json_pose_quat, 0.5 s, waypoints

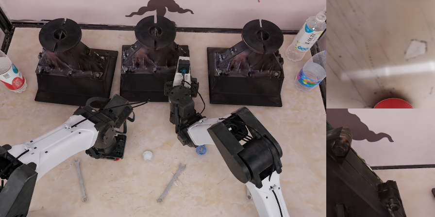R 523 -69 87, 99 -7 -10, -7 -100 0, 9. L 258 141 30, 2 -1 -100, -11 -99 1, 4. Camera 2 1 873, 43 -1 -90, 1 -100 2
{"right": {"position": [0.523, -0.069, 0.087], "rotation": [0.023, 0.741, -0.026, 0.670], "gripper": 0.009}, "left": {"position": [0.258, 0.141, 0.030], "rotation": [0.007, 0.998, -0.057, 0.012], "gripper": 0.004}}

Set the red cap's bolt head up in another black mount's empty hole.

{"right": {"position": [0.522, -0.069, 0.087], "rotation": [0.024, 0.741, -0.027, 0.670], "gripper": 0.020}, "left": {"position": [0.258, 0.142, 0.042], "rotation": [0.011, 0.998, -0.060, 0.024], "gripper": 0.000}}
